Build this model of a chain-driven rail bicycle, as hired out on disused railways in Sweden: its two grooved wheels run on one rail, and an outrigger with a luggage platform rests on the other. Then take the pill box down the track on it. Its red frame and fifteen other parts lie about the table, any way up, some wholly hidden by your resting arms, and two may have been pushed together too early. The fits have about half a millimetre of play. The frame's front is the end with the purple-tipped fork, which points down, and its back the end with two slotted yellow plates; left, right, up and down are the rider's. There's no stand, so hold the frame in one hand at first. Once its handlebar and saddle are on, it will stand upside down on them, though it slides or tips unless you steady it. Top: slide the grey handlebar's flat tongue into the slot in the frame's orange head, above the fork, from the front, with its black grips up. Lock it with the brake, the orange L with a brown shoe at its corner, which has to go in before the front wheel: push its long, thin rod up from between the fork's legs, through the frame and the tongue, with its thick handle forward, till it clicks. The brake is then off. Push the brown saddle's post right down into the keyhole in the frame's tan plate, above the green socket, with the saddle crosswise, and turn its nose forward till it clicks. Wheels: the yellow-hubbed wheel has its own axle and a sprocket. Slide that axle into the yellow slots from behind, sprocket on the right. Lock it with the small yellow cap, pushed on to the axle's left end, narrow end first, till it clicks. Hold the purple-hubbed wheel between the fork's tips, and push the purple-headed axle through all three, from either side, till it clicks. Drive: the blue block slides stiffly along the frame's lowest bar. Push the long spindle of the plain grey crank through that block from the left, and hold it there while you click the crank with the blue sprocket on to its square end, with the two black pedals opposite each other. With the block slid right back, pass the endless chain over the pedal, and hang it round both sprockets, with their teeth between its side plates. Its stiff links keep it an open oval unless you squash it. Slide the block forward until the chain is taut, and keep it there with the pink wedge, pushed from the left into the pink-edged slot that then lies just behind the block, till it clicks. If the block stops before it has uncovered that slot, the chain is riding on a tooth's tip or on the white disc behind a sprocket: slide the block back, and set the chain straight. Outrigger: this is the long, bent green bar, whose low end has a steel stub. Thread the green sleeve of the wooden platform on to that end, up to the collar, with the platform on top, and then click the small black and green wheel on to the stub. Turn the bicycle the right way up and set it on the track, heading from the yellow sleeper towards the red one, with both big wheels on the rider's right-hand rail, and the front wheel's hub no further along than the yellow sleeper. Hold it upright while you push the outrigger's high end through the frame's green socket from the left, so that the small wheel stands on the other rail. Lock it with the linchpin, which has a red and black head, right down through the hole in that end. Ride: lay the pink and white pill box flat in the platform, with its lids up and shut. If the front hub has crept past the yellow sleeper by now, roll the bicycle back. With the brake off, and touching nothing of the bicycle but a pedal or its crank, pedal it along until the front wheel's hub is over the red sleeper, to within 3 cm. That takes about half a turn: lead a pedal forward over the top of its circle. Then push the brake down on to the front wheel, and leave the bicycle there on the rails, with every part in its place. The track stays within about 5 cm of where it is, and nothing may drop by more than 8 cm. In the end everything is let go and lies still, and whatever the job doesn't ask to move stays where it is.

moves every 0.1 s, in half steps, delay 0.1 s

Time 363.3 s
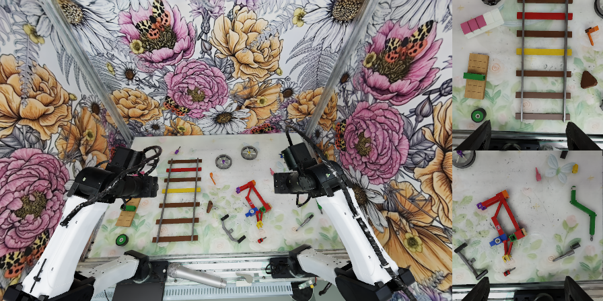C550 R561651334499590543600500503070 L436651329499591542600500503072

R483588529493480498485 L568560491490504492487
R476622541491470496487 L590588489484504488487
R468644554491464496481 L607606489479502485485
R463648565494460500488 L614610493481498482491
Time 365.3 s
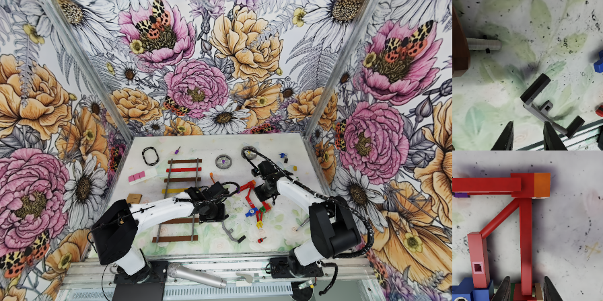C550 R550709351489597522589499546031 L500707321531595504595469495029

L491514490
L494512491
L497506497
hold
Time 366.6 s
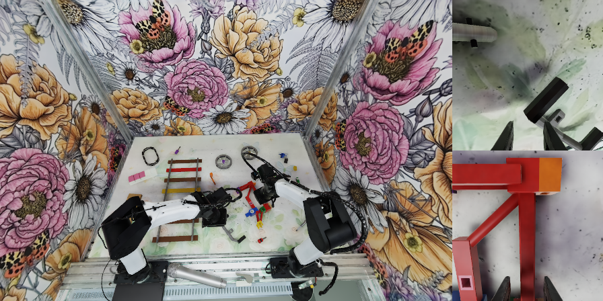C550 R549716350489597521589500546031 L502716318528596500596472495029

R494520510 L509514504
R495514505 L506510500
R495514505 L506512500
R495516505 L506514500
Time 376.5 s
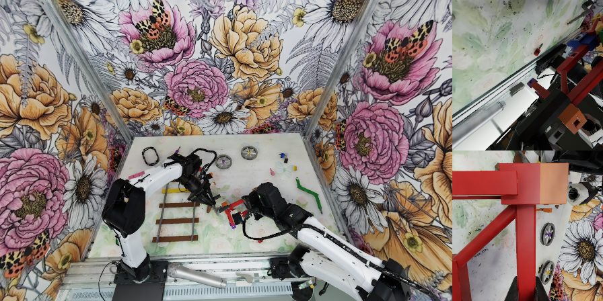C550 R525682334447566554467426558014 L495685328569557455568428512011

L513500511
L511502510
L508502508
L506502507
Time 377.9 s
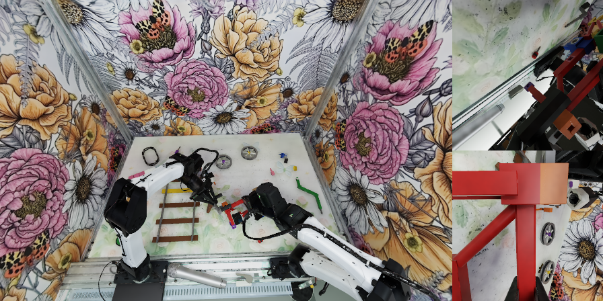C550 R525682334447566554467426558014 L497685329569558456568427511011

L519498510
L519496510499498498491
L517496510
L512496507
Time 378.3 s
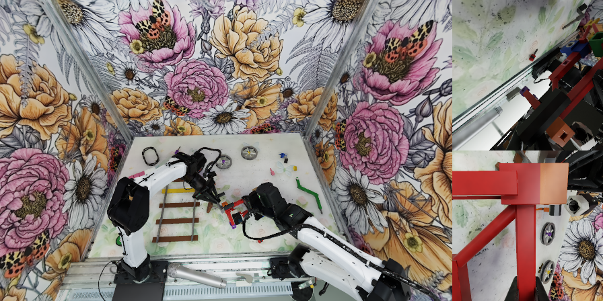C550 R525682334447566554467426558014 L500685330569557456567427510011

L508496506497498503491
L503496503498494499491
L502496501501492496491
L499498498501496496491
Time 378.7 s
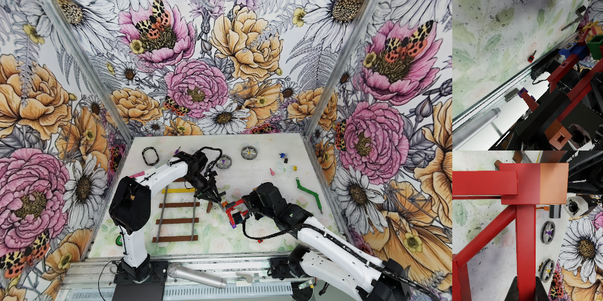C550 R525682334448566554467426558014 L501685331569557456567427512011

R496496499 L495496495501502498491
R494494500 L493492498
R494494500 L493492498
R496494501 L494492500
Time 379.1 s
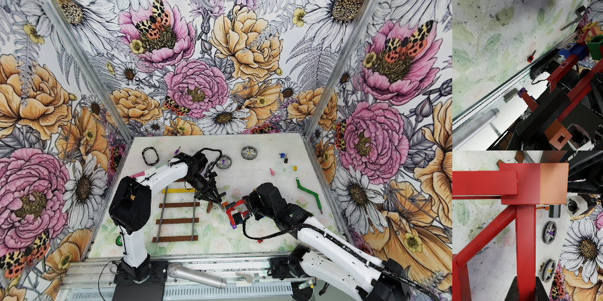C550 R525683334448566554466426559014 L501686331570556456567427513011

R496494501 L496494499
R496494501 L496494499
R496494501 L496494501
R497494503 L496494501
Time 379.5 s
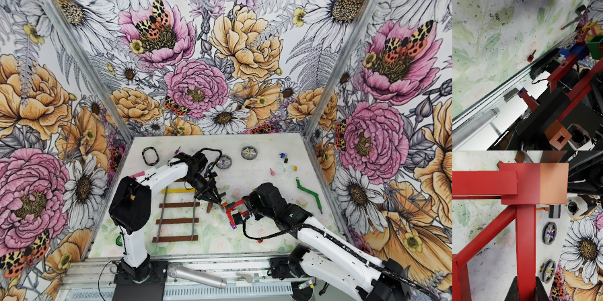C550 R525683334448566554466426559014 L501686331570556456567427512011

R499494502 L496494499
R499494502 L498494499
R499496502 L498496499
R499496502 L498496499
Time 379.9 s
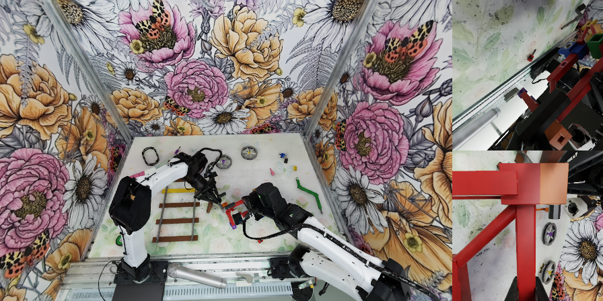C550 R525683333447566553466426558014 L501686330570556455567426512011

R499496502 L498496501
R499496502 L498496499
R499496502 L499496498
R501496502 L499496498
R501496502
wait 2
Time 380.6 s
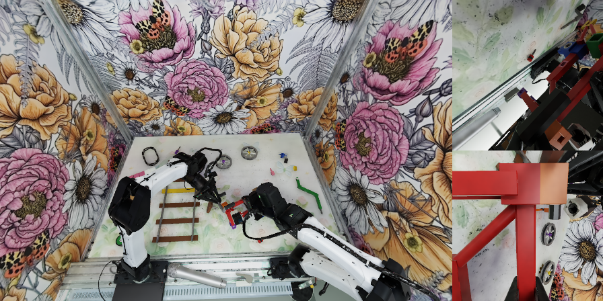C550 R525682334447566554467426558014 L500685330570557456567426511011

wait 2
L500500500500500500528
L500502500500500500528
L500502500500500500521
L501504502
L501506502
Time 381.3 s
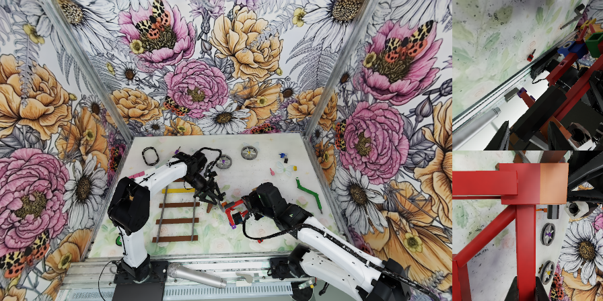C550 R525682334447565554467426558014 L500685330570557456567426511037

L501504502
L493500506
L486494510
L473482517
L460472527
L455468532505502503500
L454472529507506504500
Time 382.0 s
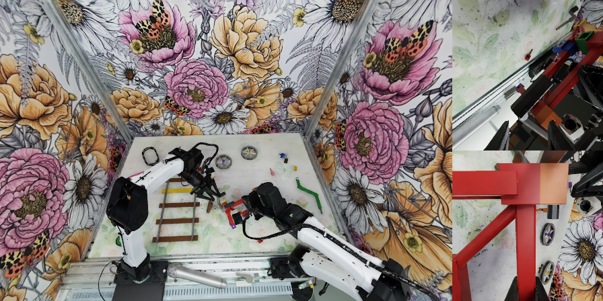C550 R525682334447565554467425558014 L497679334571556458565425509037

L464482528523516509500
L471492532536522511500
L476520543549528514500
L477546554560532515500
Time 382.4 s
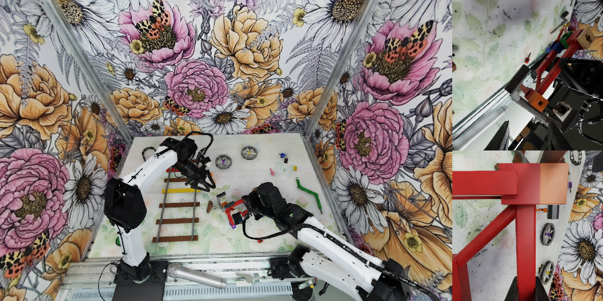C550 R525682334447565554467425558014 L493671339570562464564424493037

L476572566567534518500
L479584578573534518500
L480586590578534521496
L480588596580534523500
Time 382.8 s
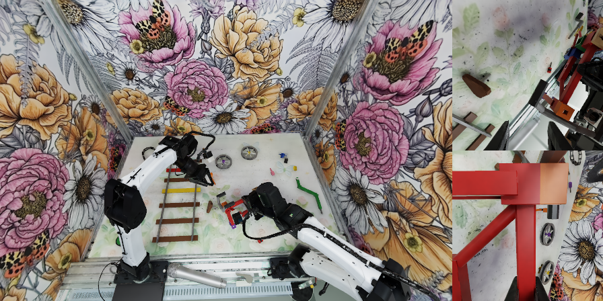C550 R525682334447565554467425558014 L490676346561575476565435461036

R500486515502510501490 L480576606583534526500
R497472530507518502490 L480566615587534525500
R493440562515536509490 L481562619588534529500
R492418587520550513490 L482562620588532529500
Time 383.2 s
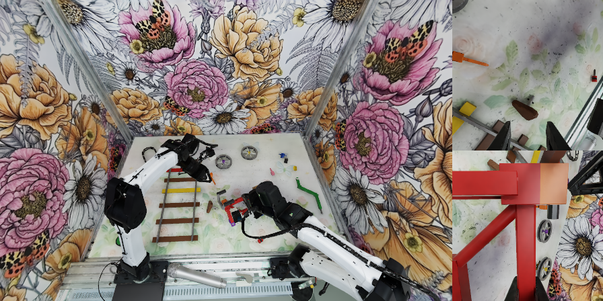C550 R524679336449564557470424558014 L487686359551586496561460431034

R491398601526562520490 L485574616582528530500
R495382607532568527490 L486582613578524529500
R498376602536572534490 L490572596566518522500
R504374596537574538490 L494558582554514517500
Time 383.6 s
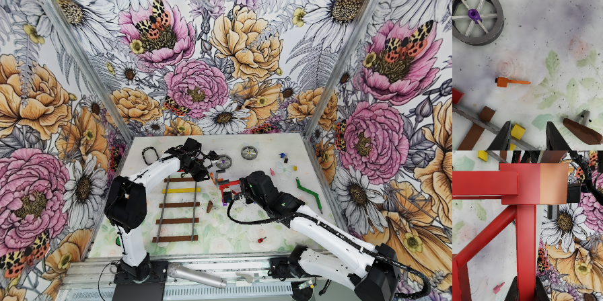C550 R522665349462554575489417555014 L483698370541589519553493415034

R508372585536576544490 L500538564538508511500
R510370578537576548490 L502524549527504508500
R513374567541576553490 L503520536516500506500
R518382560541576555490 L500524525510500506500
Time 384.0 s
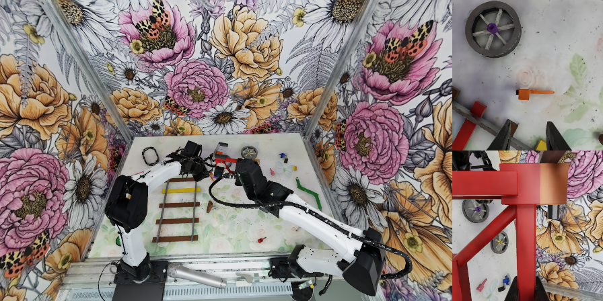C550 R520647361482536592520410539014 L483701376540587531548509413034

R526422561539576556490 L499526521508498506500
R534456568539576554490 L501526518505498505500
R539492564532564545490 L502524514505498505500
R537512556528554538490 L500516508
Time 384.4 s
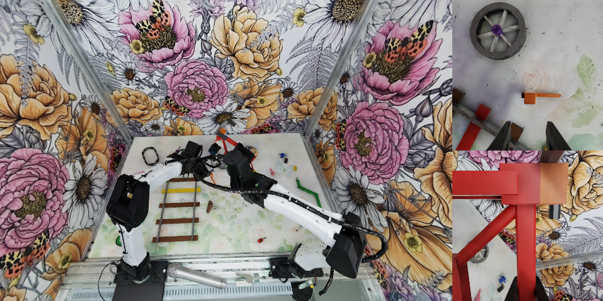C550 R520638371507519598547413513014 L483702378538587533548512413034

R534500535522538529490 L500504506
R530490519518526522490 L501498504
R522486507514516515490
R518490506511512512490
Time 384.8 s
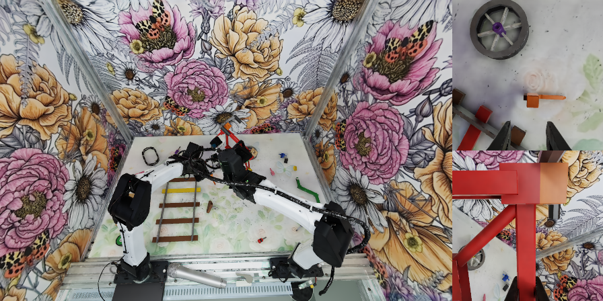C550 R522639376520513597557418499014 L483704379537586534548514414034

R516496504508510508490
R516502504505510505490
R513506503503508503490
R509510502
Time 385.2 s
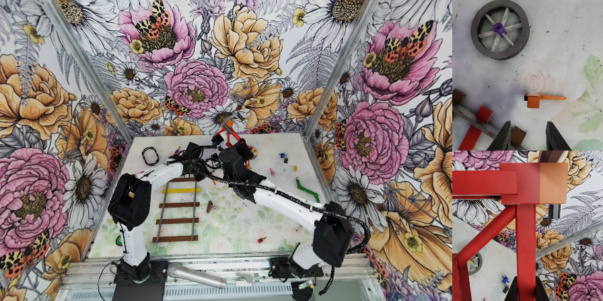C550 R523637376523510597560420494014 L483704379537586535548514414034

R502514501
R498516501
R498514501
R498508501
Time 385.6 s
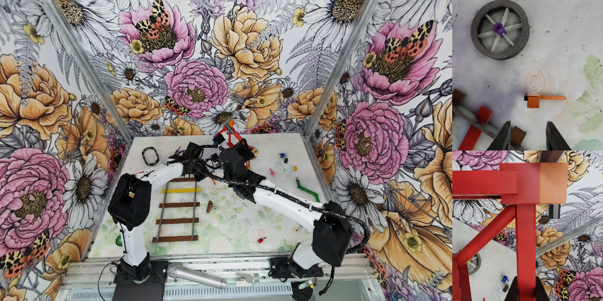C550 R524638376525509596561421492014 L483704379537586535548514414034

hold
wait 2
L506506500498502499500
L511514503
L520524507498506499500
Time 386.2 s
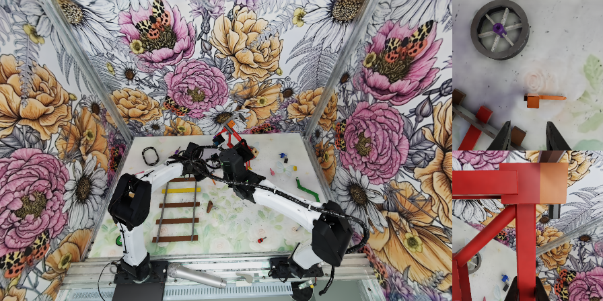C550 R524638376525509596560421492014 L483704379537586534548514414034

L525528510498506499500
L527520516501508496500
L526508520505506495500
L523500523507504494500
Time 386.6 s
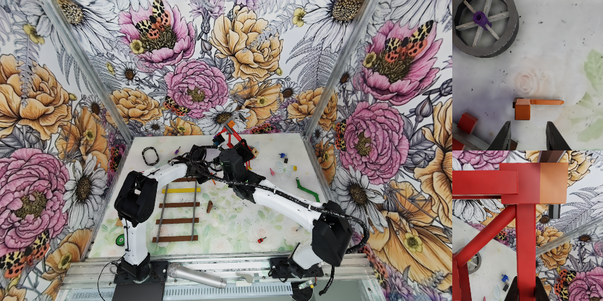C550 R524638376525509596560421492014 L485711378536589530547511412034

L521498524507504494500
L520500522507504494500
L520502522507502494500
L520502520507502494500
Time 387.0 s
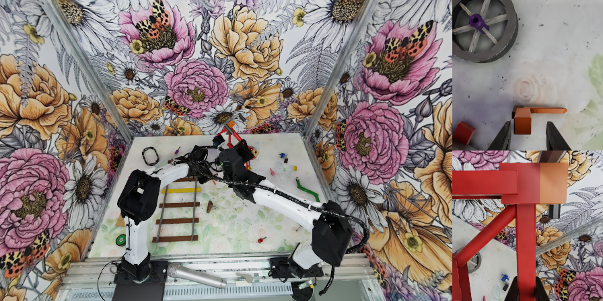C550 R524638376525510596560420493014 L486713379536588530546511412034

L517498518507502494500
L515492517505502495500
L512490515505502495500
L510488516505502495491
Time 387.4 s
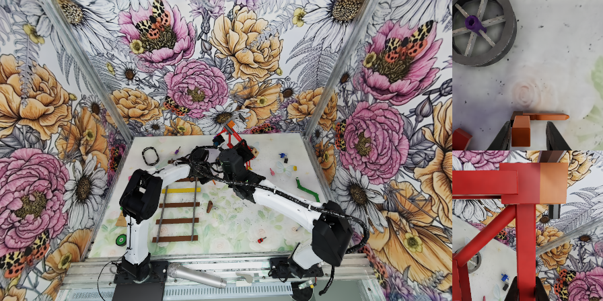C550 R524639376525510596560420493014 L487714380537588530545511412034

L510490514505502495491
L510490514505502495495
L507490513
L504494509
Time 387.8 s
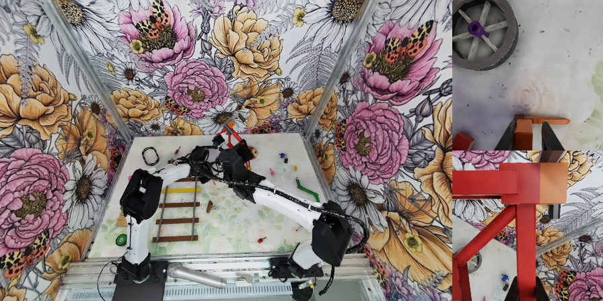C550 R524639376525510596560420493014 L488714381538587531545512412025

L501496504
L501500502500500500475
L498500501500500500475
L498502501501500502488
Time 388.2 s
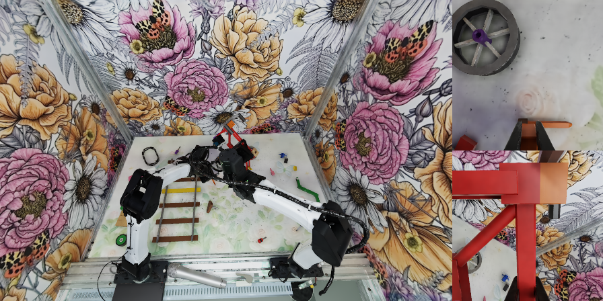C550 R524639376525510596560420493014 L489713382539586532545512412013

L498502499499500502488
L499502498498500501488
hold
L497502497
L499502496
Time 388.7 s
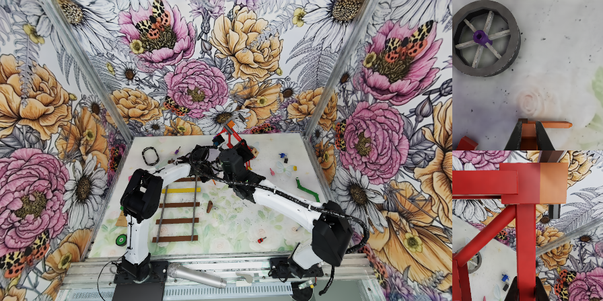C550 R524639376525510596560420493014 L489713382539586532545512411013

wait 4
L499490498
L499480498
L496458501498496499490
L493438504497492495490
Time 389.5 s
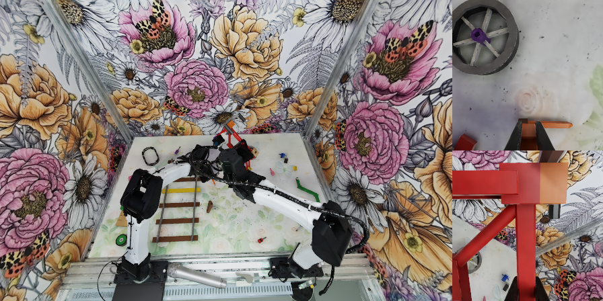C550 R524639376525510596560420493014 L489712382539587530545511411013

L479422506488480485490
L465414507478466473490
L444404508468450463490
L436394506461440454490
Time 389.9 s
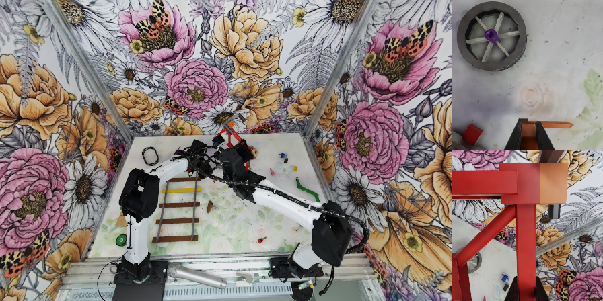C550 R524639376525510596560420493014 L486707383541587526553501415013

L438382502458438449490
L445380494455436446490
L447378487452438444490
L447380481448438443490
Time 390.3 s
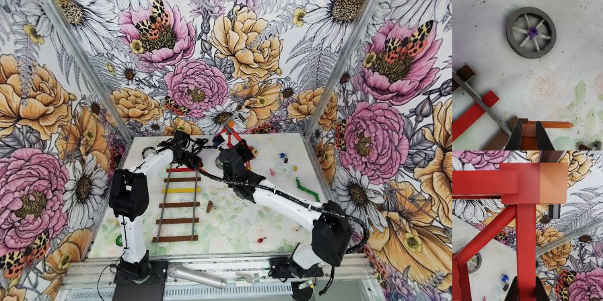C550 R524638376525510596560420493014 L474695386551583524574471440013

R489518497499498498490 L448376476448440443490
R475538492498494499490 L447374472448440443490
R449578486497488495490 L450372467448442441490
R425618482494484493490 L452370465448446441490
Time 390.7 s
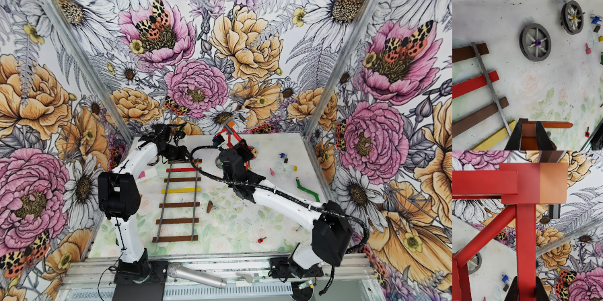C550 R523639376524509597560421493014 L464682386563574522577441477013

R400642489494474493490 L463386468456456449490
R392638499497468497490 L475402469465466460490
R401606507502464506490 L494430470478480473490
R405576510507464511490 L504446474489490482490
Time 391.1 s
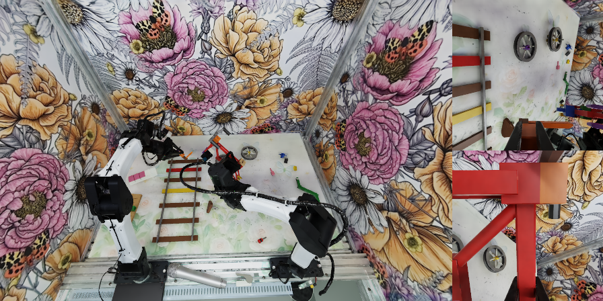C550 R509659375512513598557418504014 L455671385572565524565424510013

R425548505507468513490 L509454477497496488490
R440534499508474508490 L508458481500500492490
R463524493505482505490 L508460483502500493490
R477518491505488503490 L507460486505500495490
